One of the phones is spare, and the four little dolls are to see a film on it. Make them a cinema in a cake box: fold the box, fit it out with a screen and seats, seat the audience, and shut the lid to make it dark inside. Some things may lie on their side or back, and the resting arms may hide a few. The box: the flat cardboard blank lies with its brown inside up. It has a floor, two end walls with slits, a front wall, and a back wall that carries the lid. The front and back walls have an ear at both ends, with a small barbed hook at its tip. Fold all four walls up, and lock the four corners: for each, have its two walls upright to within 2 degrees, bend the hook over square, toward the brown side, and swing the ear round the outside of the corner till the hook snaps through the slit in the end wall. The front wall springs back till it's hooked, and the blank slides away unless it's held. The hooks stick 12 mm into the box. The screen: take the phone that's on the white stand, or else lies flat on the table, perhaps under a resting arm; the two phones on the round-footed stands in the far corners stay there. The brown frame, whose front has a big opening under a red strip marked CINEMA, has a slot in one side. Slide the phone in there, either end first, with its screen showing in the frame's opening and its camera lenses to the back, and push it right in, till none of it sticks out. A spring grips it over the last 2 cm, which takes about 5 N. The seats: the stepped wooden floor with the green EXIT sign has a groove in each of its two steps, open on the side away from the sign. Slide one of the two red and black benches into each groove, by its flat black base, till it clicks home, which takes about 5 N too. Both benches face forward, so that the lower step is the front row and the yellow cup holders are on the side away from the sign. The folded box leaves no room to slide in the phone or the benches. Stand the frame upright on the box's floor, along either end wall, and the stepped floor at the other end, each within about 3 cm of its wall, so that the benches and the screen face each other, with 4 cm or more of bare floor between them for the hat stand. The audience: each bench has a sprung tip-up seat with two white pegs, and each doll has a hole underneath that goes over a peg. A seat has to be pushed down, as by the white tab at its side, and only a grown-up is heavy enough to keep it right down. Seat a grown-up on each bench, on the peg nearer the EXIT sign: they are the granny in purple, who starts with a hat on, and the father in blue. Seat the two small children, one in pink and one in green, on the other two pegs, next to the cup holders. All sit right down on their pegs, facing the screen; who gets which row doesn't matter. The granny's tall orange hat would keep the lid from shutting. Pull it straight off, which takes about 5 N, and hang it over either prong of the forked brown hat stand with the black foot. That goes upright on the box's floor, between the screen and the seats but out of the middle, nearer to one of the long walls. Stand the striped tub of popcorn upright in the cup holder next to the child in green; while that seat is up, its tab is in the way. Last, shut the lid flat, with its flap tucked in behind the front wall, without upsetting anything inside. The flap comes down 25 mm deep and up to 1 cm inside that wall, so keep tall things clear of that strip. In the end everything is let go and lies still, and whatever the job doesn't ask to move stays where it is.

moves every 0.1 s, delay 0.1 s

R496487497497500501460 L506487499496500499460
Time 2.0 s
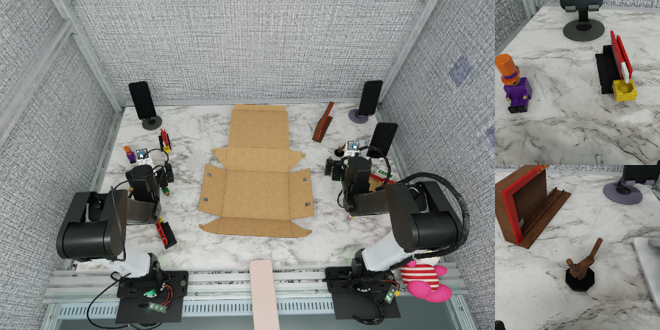C556 R583694390517539591598488487098 L413695382472538588596507527098

R492475495493500501460 L512474498493501499460
R484473491487500502465 L522472498487502498464
R478478490482501504485 L528479499481501497485
R478500481474502504492 L532502492472501496492
R480517473468503503500 L532518484466500496500
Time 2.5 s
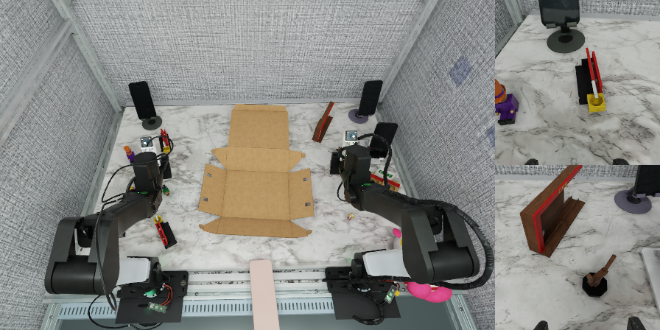C556 R575684389512549586599490492045 L423684384479549585598508520045

R482519470467504502500 L530519479465500497500
R482513470468504503500 L529515479466500497500
R482509471469504503500 L529513479467500497500
R482512470468504502500 L529513478467501497500
R481514468468503503500 L530512478468501497500
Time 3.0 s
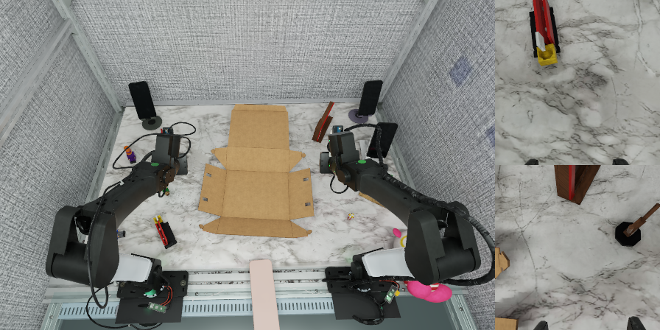C556 R566686382509577564600492495045 L438687380485577562599510511045

R479513467468502503500 L531511477468502496500
R479512466468502503500 L532511476469503495500
R479511466469502503500 L532511476469504494500
R480512467470502503500 L530512476470504494500
R484512469472502503500 L526511477473503495500
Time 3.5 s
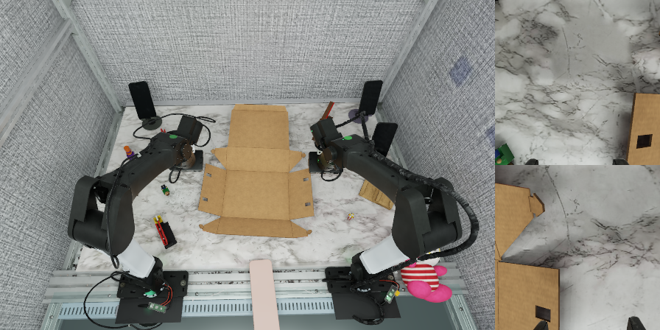C556 R557689376505593537600495497045 L450689377491593536600508503045

R487510472476502502500 L522510477476503496500
R492506477483502502500 L513506480483501497500
R493504480486502501500 L511504483485501498500
R494503483487502501500 L509503485487501498500
R493503486488501501500 L510503488488501498500
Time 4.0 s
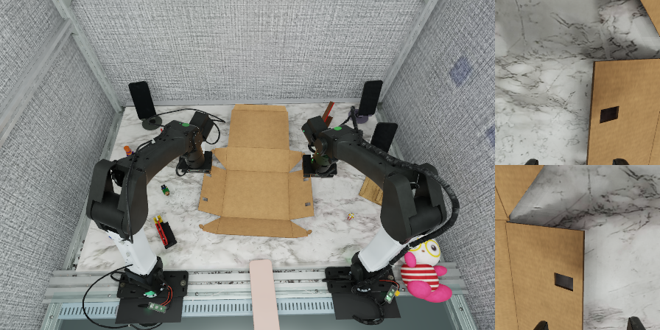C556 R552693370502599516600499497045 L458692373497599515600503497044

R493503486488501501500 L510504488488502498500
R494502486488501501500 L509503488488502499500
R494502487489501500500 L509503489489502499500
R494502486489501500500 L508503488489502499500
R496502487490501500500 L506501488491501499500
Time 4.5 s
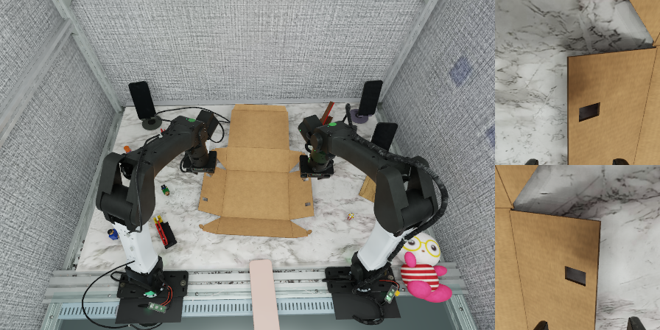C556 R550694369501600508600500497045 L461694373499600507600501496044

R498500488492501500500 L503500490492501500500
R499499490494501500500 L501499491494501501500
R500498492495501499500 L500499492495500501500
R500498492495501499500 L500499491495500501500
R500498492496501499500 L500499491495500501500
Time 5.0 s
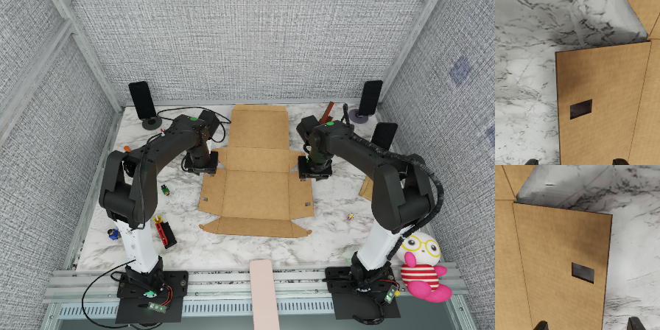C556 R549695368500600505600501497045 L462694372500600504600500495044

R500499493496501499500 L500499493496501501500
R500500494497500499500 L500500495497500501500
R500500497 L499500497
hold
hold
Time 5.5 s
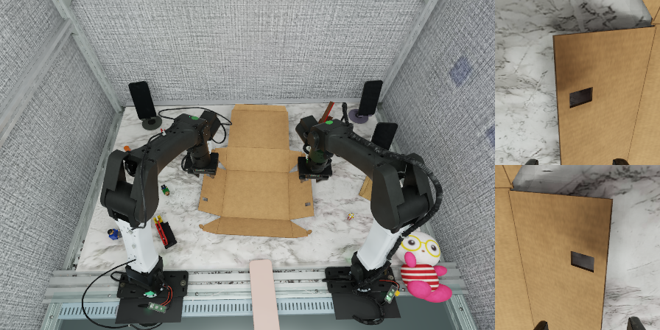C556 R548694366500600501600500496045 L462694370499600500600501494044

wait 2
R500510501 L500510502
R499520501 L501520502
R499529501501501501500 L501530502
R499535499 L500536500
R494521500 L506523499
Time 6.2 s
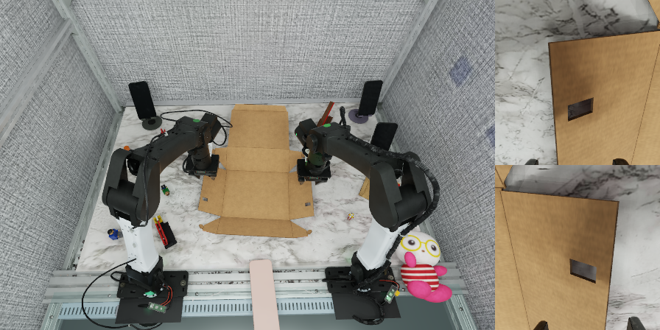C556 R548699366501600500600499496045 L462698370499600499600501495044

R488505502 L512507501
R485492502502500501491 L515493502503500499491
R485485503502500501491 L514486502502500499491
R482483504502500502487 L517482503502499498488
R476482504502500503492 L525480503502500496492
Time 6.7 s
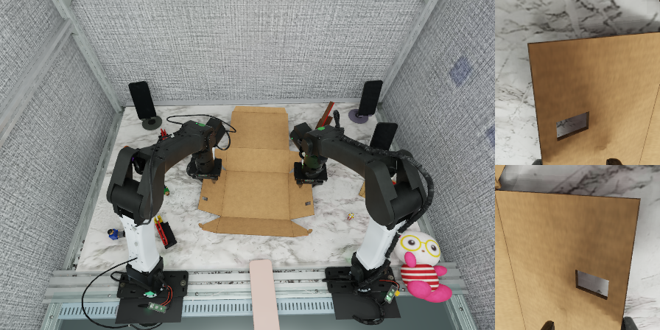C556 R547700365503600499600496495036 L463700369496600498600504495035

R471484503502500504488 L531483500502500495488
R468487502502499505492 L534487499501501495491
R467490502502500506490 L535491499500500494490
R466493502501500506493 L535494500500500494494
R467497502501500506493 L533498500500500494493
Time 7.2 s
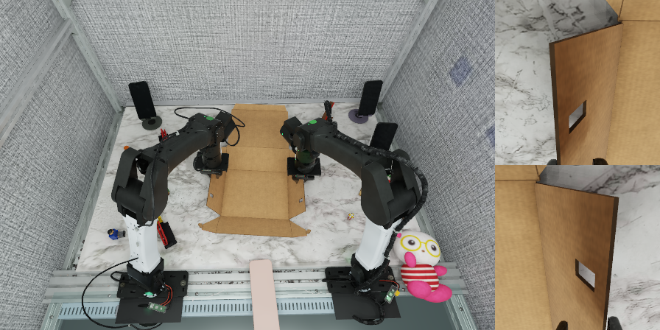C556 R541694366506600500600494495020 L470693370494600500600506494020

R468500502501499506500 L532501500500500494495
R473502502501499506500 L528503500500500494500
R477503502500500506500 L525504500500500494500
R481503502500500506500 L520504500500500494500
R483503502501500506500 L517504500500500494500
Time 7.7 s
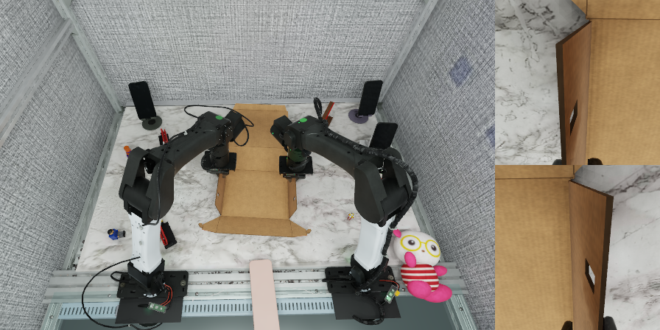C556 R535692366506600500600494495016 L476692369494600500600506495015

R488503503501500506494 L512504501500500494494
R492503504501500507494 L508504501500500494494
R494503504501499507494 L507504501500500494494
R495503504501499507500 L505504501500500494500
R494503503502499506492 L506504501501500494494
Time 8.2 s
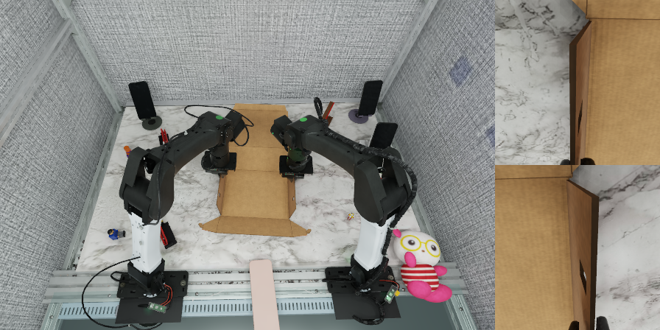C556 R535693366505600499600495494005 L475692369495600500600505495004

R492502503502498506495 L507504501501500494500
R493502503502499505500 L507504501501500495500
R494503503503500505500 L506504501501500495500
R495503503503500504500 L506504501501500495497
R496503510502500503497 L506504508501499495497
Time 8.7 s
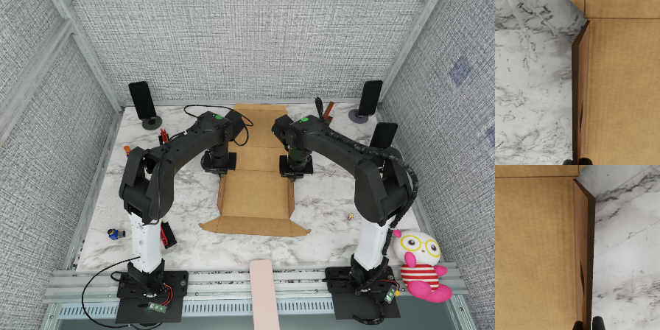C556 R534693366502600500600498495003 L476692369496600500600504494003

R499503516 L505504514500500496497
R500503521 L504504519
R500503523 L503504522
R500503521 L501504520
R500503516 L501504515
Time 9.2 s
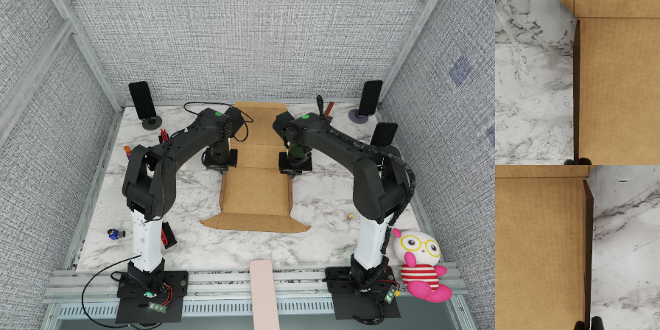C556 R534693370500600500600500495002 L477692373499600499600501494002

R500503515 L501504514
R500503515 L501504514
R500503517 L501504515
R500503517 L501504516
R500503516 L501504514
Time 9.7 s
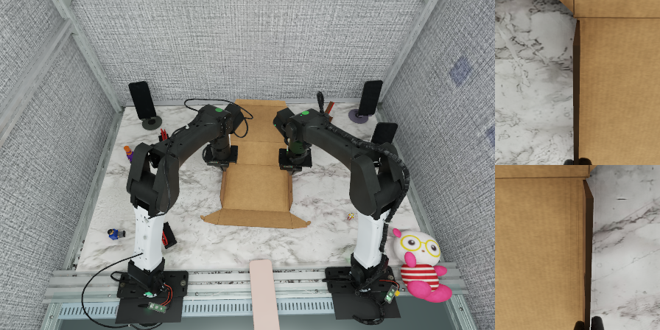C556 R534693373500600500600500495002 L477692376499600499600501494002

R500503512 L501504511
R500503509 L501504508
R500503508 L501504507
R500503508 L501504507
R499503508 L501504506
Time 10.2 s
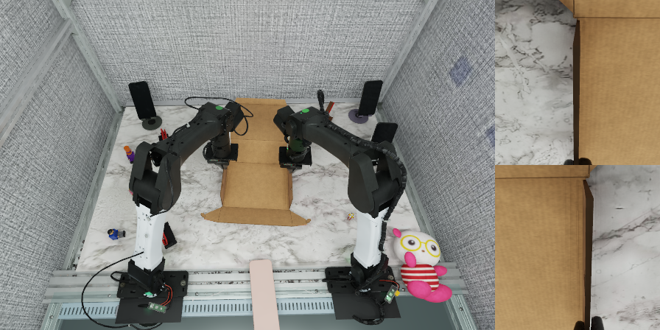C556 R534693375500600500600500495002 L478692378499600499600500494002

R499503507 L500504505
R500503505 L500504503
R500503504 L501504503
R500503503 L501504502
R500503503 L501504502
R500503503 L501504502
R500503503 L501504502
R500503503 L501503502
R499503503 L501503502
R500503503 L501503502
R499503503 L501504502
R500503503 L501504502
R500503503 L501503502501500500514
R499503503 L501503502501500500514
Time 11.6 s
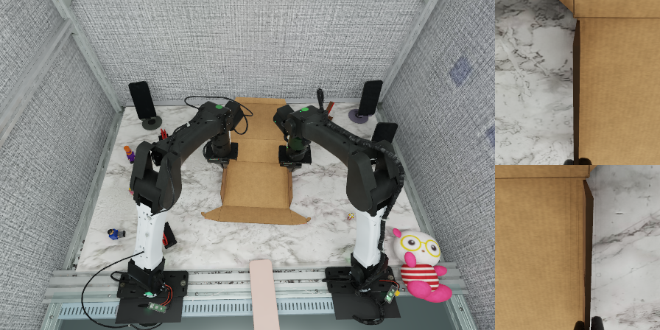C556 R534693376500600500600500495002 L478692379500600499600500494004

R500503503 L500503502501500500511
R500503502 L496497495
R500503502 L496493493
R500503502 L495493493
R500503502 L497476493
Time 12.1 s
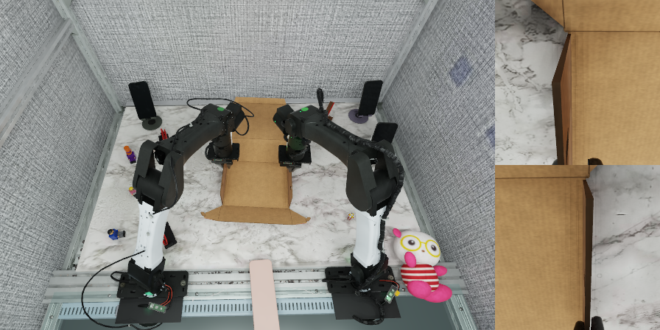C556 R534693376500600500600500495002 L479696380501600500600499494015

R500503502 L498459492500502501500
R500503502 L504455486501510497500
R500503502 L508459480502517493500
R500503502 L510471472501523492531
R500503502 L512480468501526491531
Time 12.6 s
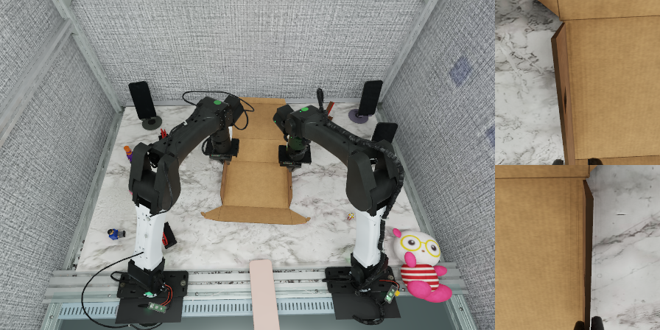C556 R534693376500600500600500495002 L479686378504600501599496487022

R500503502 L514487469501527491516
R500503502 L516490473503527490500
R500503502 L518489477506527488500
R500503502 L518489478507527487500
R500503502 L519489478508528487500
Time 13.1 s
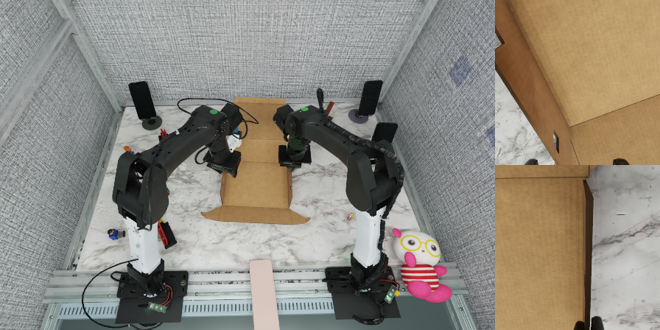C556 R534693376500600500600500495002 L482683364514599497588486455045

R500503502 L520490479509528487500
R500503502 L521491479509528487500
R500503502 L520492479510527487500
R500503502 L520493481511527486500
R500503502 L520494481511527486500
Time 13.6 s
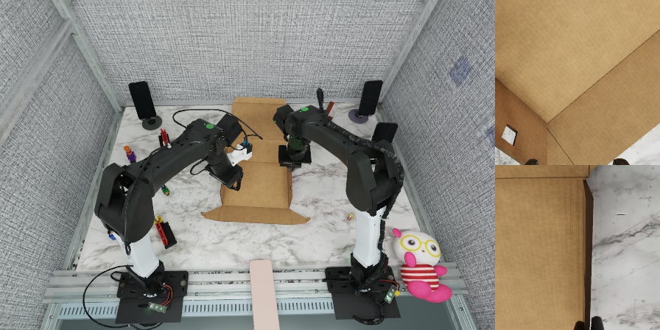C556 R534693376500600500600500495002 L486683353526597497568480429045

R500503502 L521495482512527486500
R500503502 L522497483513526485500
R500503502 L521500483513526485500
R500503502 L521500485514526485500
R500503502 L521502487515526485500
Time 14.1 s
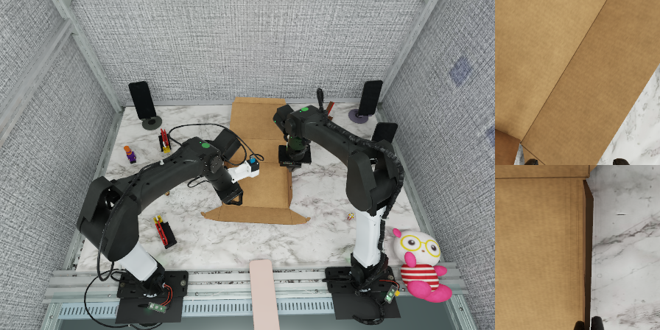C556 R534693376500600500600500495002 L488686344536593496544480412045

R500503502 L521504488516526484500
R500503502 L520505490516524484500
R500503502 L520504494515522485500
R500503502 L520500497514519486500
R500503502 L518495501511514488500
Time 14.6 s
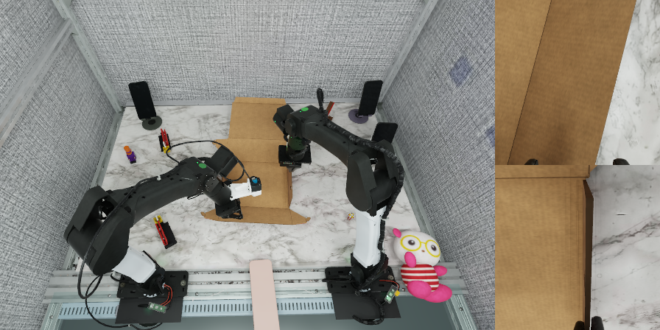C556 R534693376500600500600500495002 L491693338545589495517486402045

R500503502 L516494500510512489500
R500503502 L515494500510511490500
R500503502 L514496497509511491500
R500503502 L513496497509510491500
R500503502 L513496498508510491500
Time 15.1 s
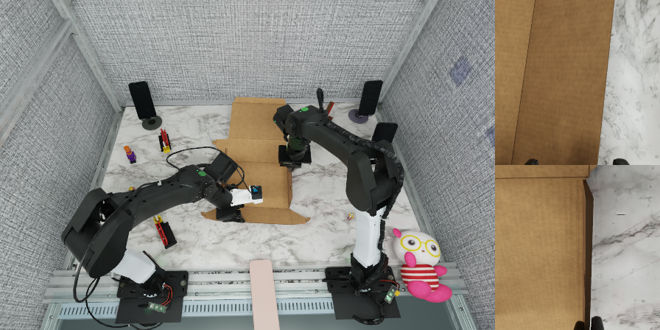C556 R534693376500600500600500495002 L493695336551586496504493400045

R500503502 L513496498508510491500
R500503502 L513493500507508492500
R500503502 L511492501505506493500
R500503502 L510490502504504493500
R500503502 L509490502504503494500
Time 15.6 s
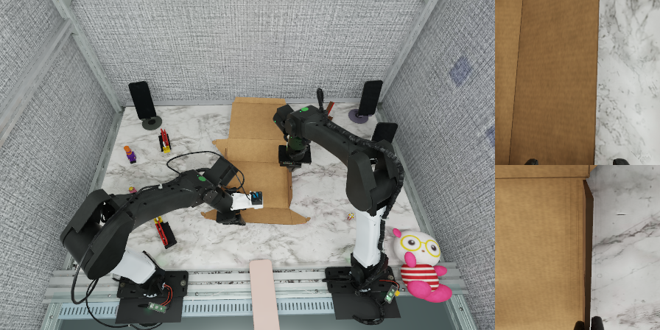C556 R534693376500600500600500495002 L494697335553585497498498400045

R500503502 L509491501503503494500
R500503502 L508491501503503494500
R500503502 L507493501502503495500
R500503502 L505495500501502497500
R500503502 L503498500
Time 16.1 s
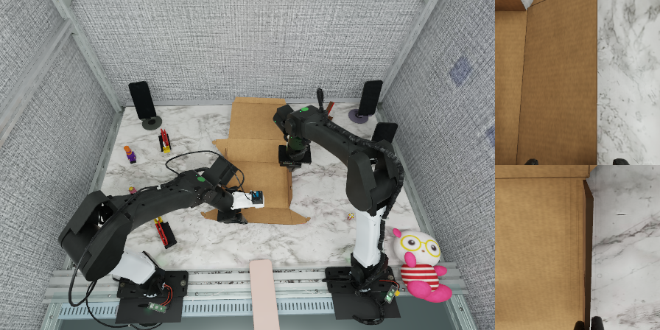C556 R534693376500600500600500495002 L495695335557582497495500400045

R500503502
R500503502
R500503502
R500503502
R500503502 L499510502
R500503502 L498521503500499501500
R500503502 L497532503
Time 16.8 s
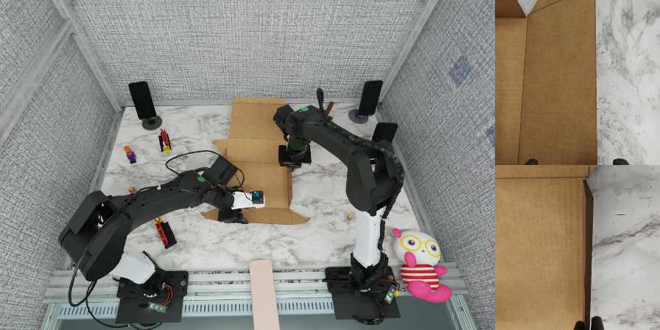C556 R534693376500600500600500495002 L496695335558581498494501400045

R500503502 L496539503
R500503502 L497523510
R500503502 L500504517
R500503502 L500489522502498499492
R500503502 L501482522502498499491
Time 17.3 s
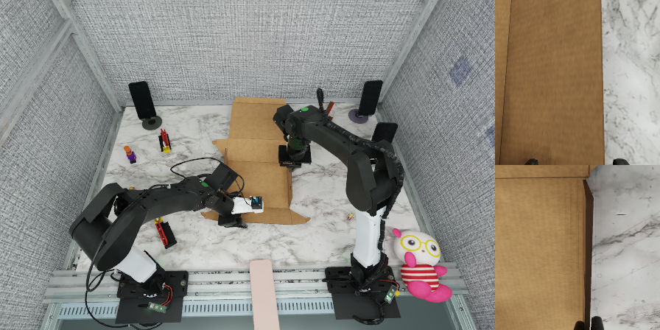C556 R534693376500600500600500495002 L496702337558582497494500400042

R500503501 L499483520500499501487
R500503500 L498483524501498501492
R500503500 L498485528501498501488
R500503500 L496491527501498502491
R500503500 L495496522500498503495
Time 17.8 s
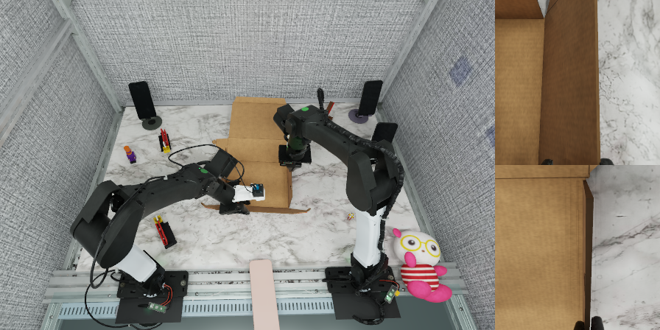C556 R534693376499600500600501495002 L497695342559580497494501400025

R500503500 L494500518500498503492
R500503500 L494502515499498503492
R500503500 L494502516499498503495
R500503500 L494503515499498503500
R500503500 L494503515499498503493
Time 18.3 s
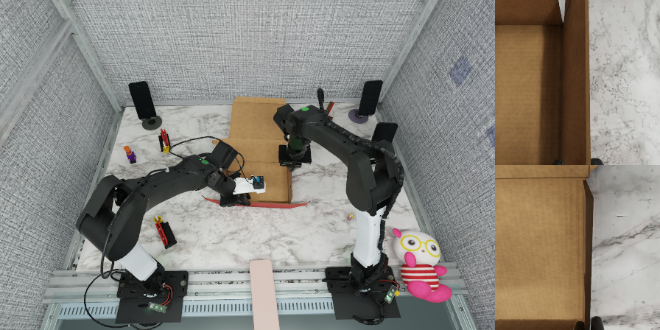C556 R534693376499600500600501495002 L497694347559580497493501400016

R500503500 L494503514499498503493
R500503500 L494503512499498503494
R500503500 L495504509499498503500
R500503500 L495504508499497503493
R500503500 L495504508499497503500
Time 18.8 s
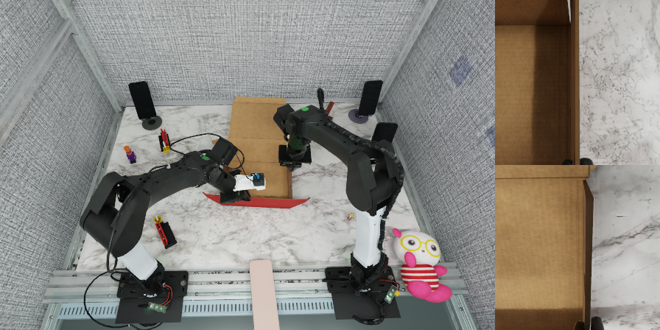C556 R534693376499600500600501495002 L497693349559581497493502400003

R500503500 L495504506499497503500
R500503500 L495504504498498503500
R500503500 L495504503498498503500
R500503500 L495506502498499502498
R500503500 L495507501
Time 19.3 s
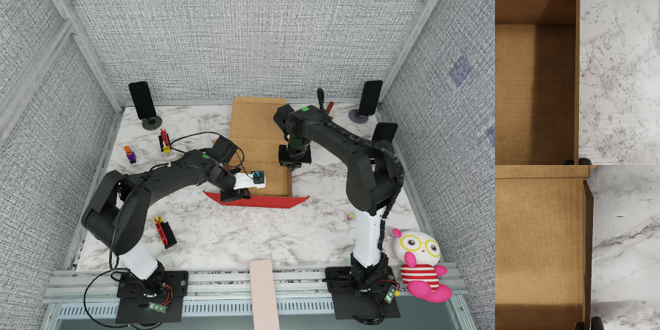C556 R534693376499600501600501495002 L497693350559581498494501400002

R500503500 L496507501
R500503500 L496507501
R500503500 L496506501
R500503500 L495507501
R500503500 L496507501
R500503500 L496507501
R500503500 L496506501
R500503500 L496506501
R500503500 L496506501
R500503500 L496506500
R500503500 L496506500
R500503500 L496506500
R500503500 L496506500
R500503500 L496506500
R500503500500500500514 L496506500
R500503500500500500514 L496506500
R500502499500500500512 L496506500
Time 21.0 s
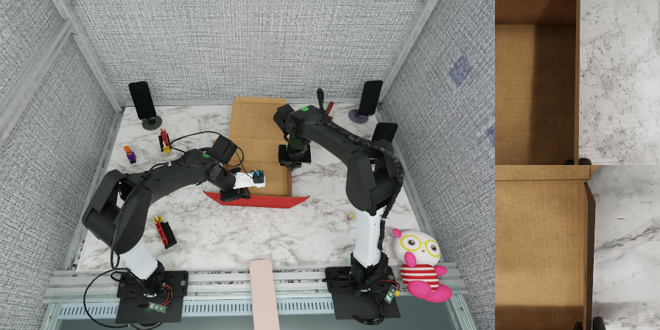C556 R532695379498600503600502495014 L497693351559580497494501400002

R505496491 L497506500
R506492489498500498500 L497506500
R506491490 L497506500
R505473491499499499500 L497506500
R504457493 L497506499
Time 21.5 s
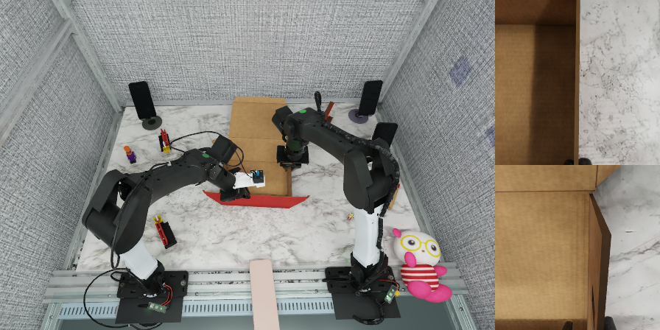C556 R533696378499600501600501495015 L497693351559580497494500400002

R502452499501490502500 L497506500
R500455504502483505500 L497506500
R503471507502477506540 L497506500
R505482511501474506540 L497506500
R504488516503472507525 L497506500
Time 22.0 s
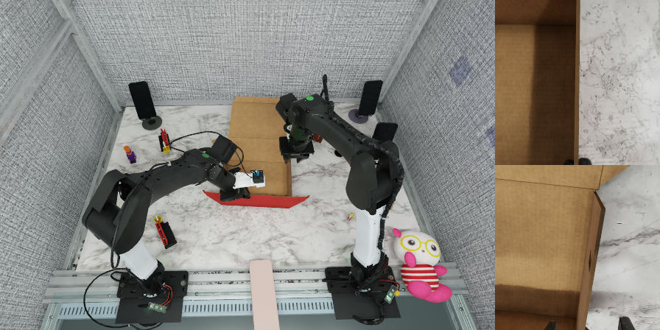C556 R534684379496600502600504509044 L497693351559580497494500400002

R500490521504471508505 L497506500
R498494523505470508500 L497506500
R497498524505470508500 L497506500
R498502524505470508500 L497506500
R497503526506470508500 L497506500
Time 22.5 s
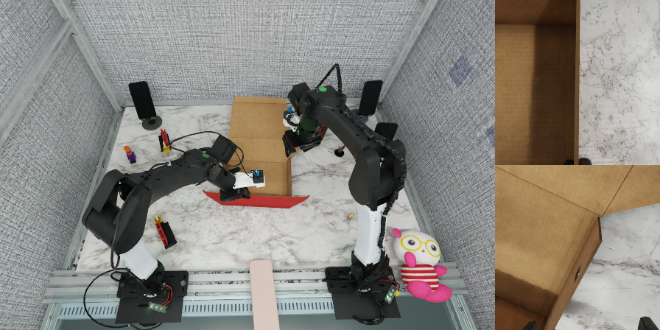C556 R538680387487599504590510543059 L497693351559580497494500400002

R496501529508470508500 L497506500
R495500530509470508500 L497506500
R495500529510470508500 L497506500
R496501529510470508500 L497506500
R496502528510471508500 L497506500
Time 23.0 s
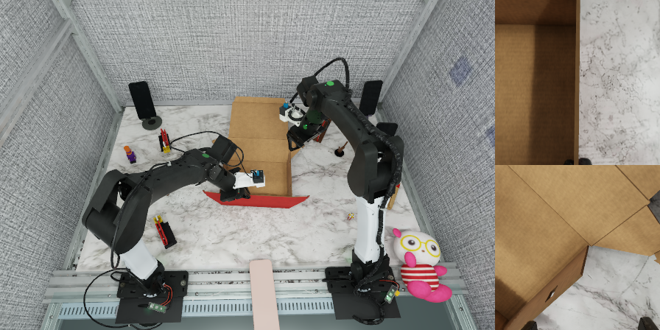C556 R540681395479598507572511568059 L497693351559580497494500400002

R496502527510471508500 L497506500
R495504525509471508500 L497506500
R495504524509470508500 L497506500
R495507522509470508500 L497506500
R496510517507470507500 L497506500
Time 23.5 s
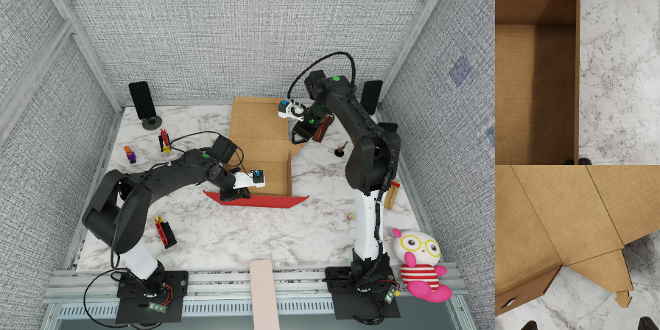C556 R541682405470595509546506589059 L497693351559580497494500400002

R496513513506470507500 L497506500
R495515511505470507500 L497506499
R495519505503471507500 L497506500
R495520501501474506500 L497506500
R495519498500477506500 L497506500
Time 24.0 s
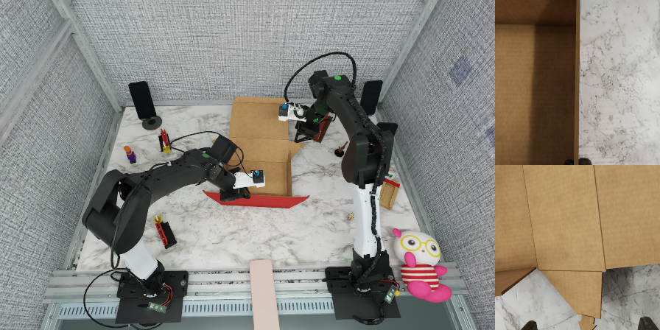C556 R542688411462592505511499599059 L497693351559580497494500400002

R495512498500484505500 L497506500
R495510498499487505500 L497506500
R496508498499489505500 L497506500
R496511498498489505500 L497506500
R497514497497489504500 L497506500
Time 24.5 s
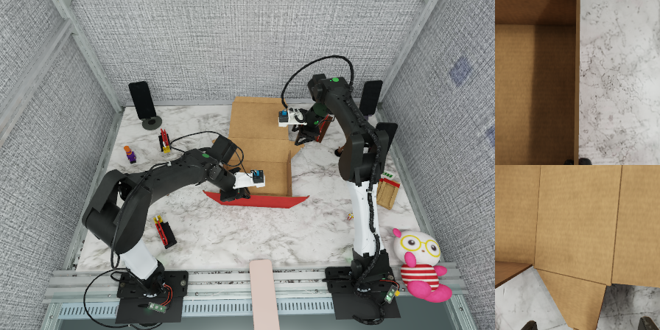C556 R541691411460592500495498600059 L497693351559580497494500400002

R497514497497489504500 L497506500
R497512497497491504500 L497506500
R498509496497494504500 L497506500
R498505496497496504500 L497506500
R498504497497498504500 L497506500
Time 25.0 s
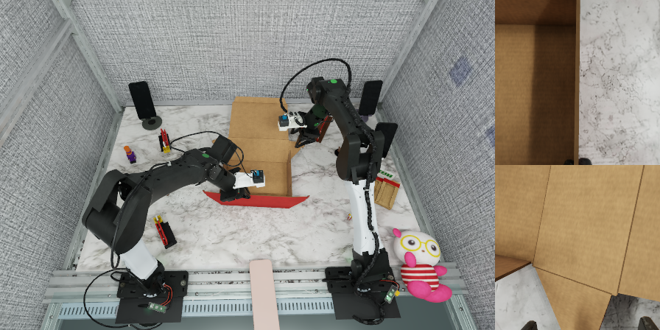C556 R541694411459591496485497599059 L497693351559580497494500400002

R497504497497499503500 L497506500
R497504497497499503500 L497506500
R498504497497499503500 L497506500
R499504498498500502500 L497506500
R499502499 L497506500
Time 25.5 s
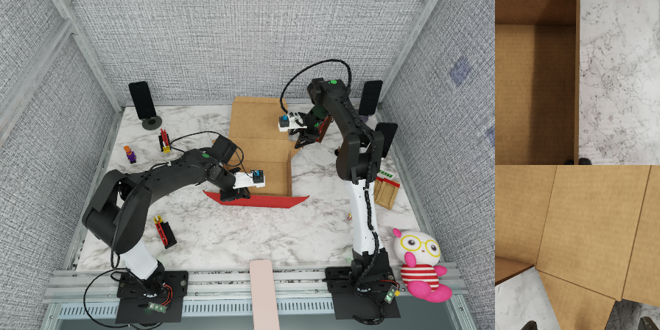C556 R541695410457590494483499599059 L497693351559580497494500400002

L497506500
L497506500
L497506500
L497506499
L497506500
L497506500
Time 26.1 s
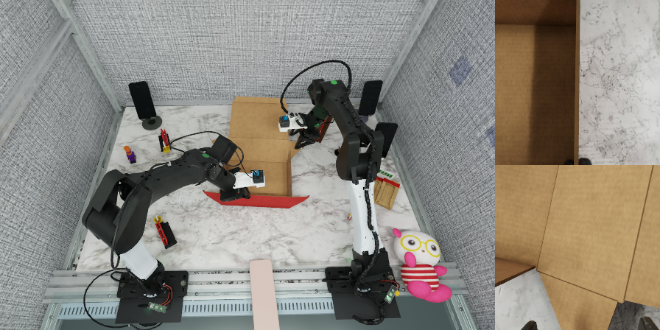C556 R540695410456589493484499599059 L497693351559580497494500400002

L497506500
R500498501 L497506500
R500497501 L497506500
R500497500 L497506499
R500497500 L497506500
R498509499 L497506500
R496520499 L497506500
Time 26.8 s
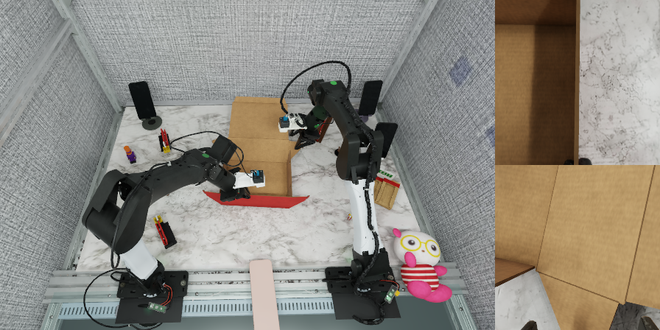C556 R540696410456589493484500599059 L497693351560580497494500400002

R496528499 L497506500
R496524505505500500500 L497506499
R496514502503499500500 L497506500
R496502502503499500500 L497506500
R496494499503499500500 L497506500501499503498
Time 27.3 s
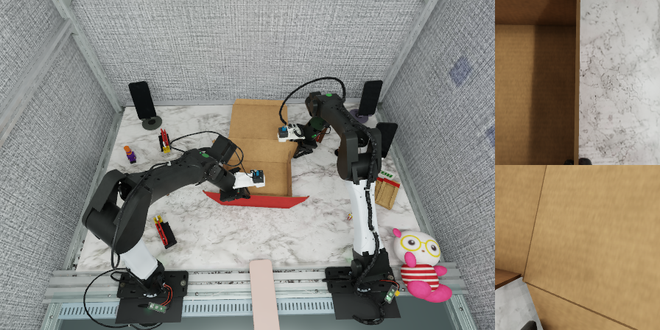C556 R541708409456589492484501599059 L497693351560580497494500400002

R497495494 L497505499
R498491489 L498505499
R498488484 L498505499
R498484481 L498505500
R497482478 L498505500
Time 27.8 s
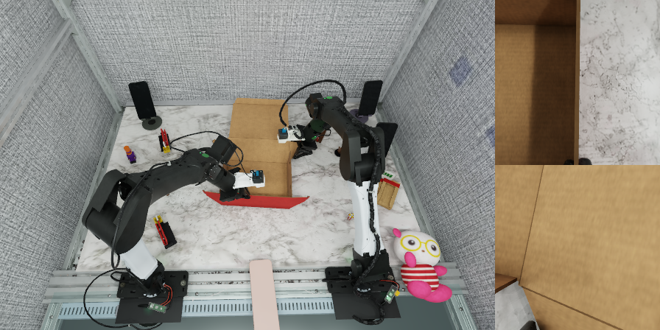C556 R541708408456590496485497599060 L497693350560580496493500400002

R495476473 L498505501500498502498
R494470468497498500500 L498505501500498502498
R492467463497497501500 L498505502500497503498
R490466461496497502500 L498505503500496503498
R489471460496496502500 L498505504500495503498
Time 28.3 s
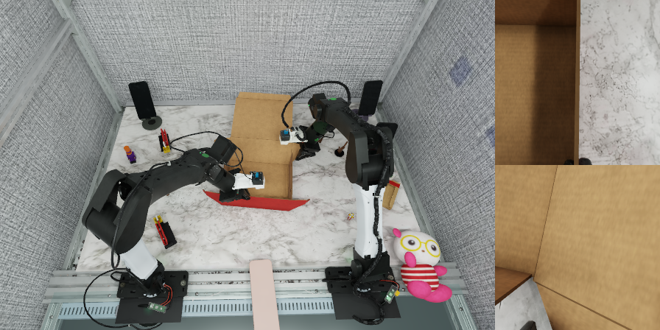C556 R543704404458591499487495599060 L497693350560580495490501400002

R489476460495496502500 L498505504500495503498
R491483469492495509526 L498505504500495503498
R493488476489493516526 L498505504500495503498
R494491485489492522514 L498505504500495503498
R494493492490491527500 L498505503500496503498
